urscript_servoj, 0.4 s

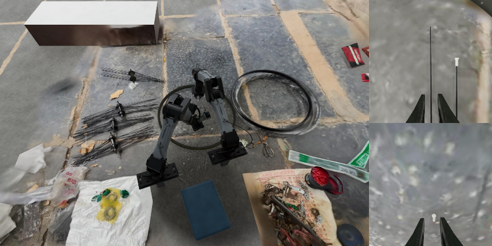R joints -3 166 138 -61 -1 12, 525 -229 27, 2 1 -100, -26 -97 -1, 24. L joints -42 143 70 12 28 40, 289 -171 15, -1 -63 -77, -100 0 1, 20. Camera -344 167 1143, 52 -17 -84, -32 -95 0
servoj([-0.0593, 2.9030, 2.4167, -1.0669, -0.0136, 0.2032]) # right
rq_move(189) # right
servoj([-0.7377, 2.4925, 1.2164, 0.2010, 0.4911, 0.6990]) # left
rq_move(200) # left

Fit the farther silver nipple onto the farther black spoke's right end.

servoj([-0.0608, 2.9058, 2.3867, -1.0497, -0.0077, 0.2040]) # right
servoj([-0.7425, 2.4942, 1.2135, 0.2213, 0.4915, 0.6982]) # left
